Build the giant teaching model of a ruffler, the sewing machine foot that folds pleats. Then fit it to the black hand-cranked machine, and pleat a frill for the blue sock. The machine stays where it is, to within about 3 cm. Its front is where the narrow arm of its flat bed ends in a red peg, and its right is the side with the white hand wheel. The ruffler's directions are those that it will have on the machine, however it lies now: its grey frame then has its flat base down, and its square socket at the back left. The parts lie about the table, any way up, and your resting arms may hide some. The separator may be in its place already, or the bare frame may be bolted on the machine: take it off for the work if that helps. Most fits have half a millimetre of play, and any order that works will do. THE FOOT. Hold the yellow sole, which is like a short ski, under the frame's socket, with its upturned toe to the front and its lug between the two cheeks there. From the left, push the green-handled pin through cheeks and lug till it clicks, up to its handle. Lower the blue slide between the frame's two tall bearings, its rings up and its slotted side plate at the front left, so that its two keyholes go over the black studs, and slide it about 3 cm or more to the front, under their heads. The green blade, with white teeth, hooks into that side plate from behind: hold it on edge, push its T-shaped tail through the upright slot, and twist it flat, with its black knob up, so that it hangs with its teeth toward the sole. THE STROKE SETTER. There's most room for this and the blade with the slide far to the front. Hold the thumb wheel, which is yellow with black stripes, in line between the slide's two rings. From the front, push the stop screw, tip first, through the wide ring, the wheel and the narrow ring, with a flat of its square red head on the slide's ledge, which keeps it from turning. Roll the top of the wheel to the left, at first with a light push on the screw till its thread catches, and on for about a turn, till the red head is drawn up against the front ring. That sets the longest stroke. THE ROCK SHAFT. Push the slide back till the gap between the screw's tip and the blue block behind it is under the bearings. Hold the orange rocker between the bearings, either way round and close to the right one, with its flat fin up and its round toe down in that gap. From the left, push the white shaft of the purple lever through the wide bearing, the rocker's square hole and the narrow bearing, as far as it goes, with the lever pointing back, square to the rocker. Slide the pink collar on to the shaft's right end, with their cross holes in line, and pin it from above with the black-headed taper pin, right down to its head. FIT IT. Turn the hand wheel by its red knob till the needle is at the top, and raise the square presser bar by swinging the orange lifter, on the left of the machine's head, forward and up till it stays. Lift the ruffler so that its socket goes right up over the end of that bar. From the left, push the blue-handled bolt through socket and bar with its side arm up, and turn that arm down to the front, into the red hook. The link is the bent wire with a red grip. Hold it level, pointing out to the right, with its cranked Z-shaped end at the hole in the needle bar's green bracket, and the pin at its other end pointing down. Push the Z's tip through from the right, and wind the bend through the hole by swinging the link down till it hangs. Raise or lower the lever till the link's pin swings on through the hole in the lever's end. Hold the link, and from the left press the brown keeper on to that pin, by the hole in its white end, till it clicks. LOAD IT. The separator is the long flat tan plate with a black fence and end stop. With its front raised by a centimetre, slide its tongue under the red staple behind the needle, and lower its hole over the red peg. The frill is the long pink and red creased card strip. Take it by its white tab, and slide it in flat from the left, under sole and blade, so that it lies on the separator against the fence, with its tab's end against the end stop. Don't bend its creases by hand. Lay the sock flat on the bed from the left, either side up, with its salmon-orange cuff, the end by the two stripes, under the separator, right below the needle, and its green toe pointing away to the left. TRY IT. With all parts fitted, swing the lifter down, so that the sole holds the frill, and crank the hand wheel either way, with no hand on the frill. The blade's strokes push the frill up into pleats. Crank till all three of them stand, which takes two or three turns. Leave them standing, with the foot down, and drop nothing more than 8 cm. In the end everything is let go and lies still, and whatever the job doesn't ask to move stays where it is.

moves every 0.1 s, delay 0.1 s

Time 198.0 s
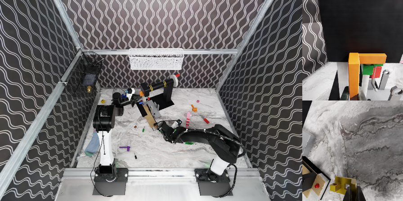C550 R530717354500580560574540447006 L480686413590501543543498410010

R496494497506503503495
R495496495505501502495
R496497495505500501495
R498497496505501501495
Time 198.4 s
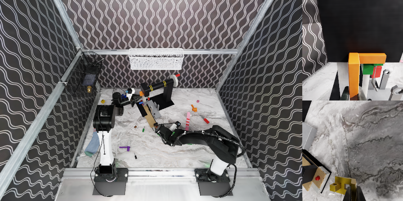C550 R527717352499579561575542448006 L480686413590501543543499410010

R499496497505501501495
R498496498504501502495
R498496498504501502495
R499495499504501502495
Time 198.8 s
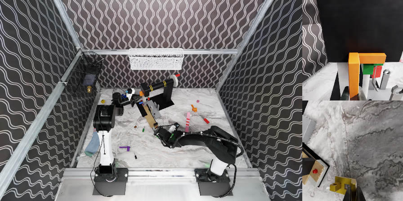C550 R526719350498579561576541450006 L480686413591500543543500409010

R500495500504502502495
R502494502504503502495
R502494503504503502495
R502493503504503502495
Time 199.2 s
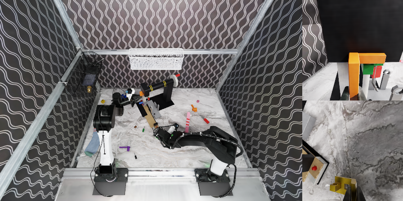C550 R525719349498579561577540451006 L480686413591500542542500409010

R502493503504503502495
R502493503504502502495
R502493503504502502495
R500493502503501502495
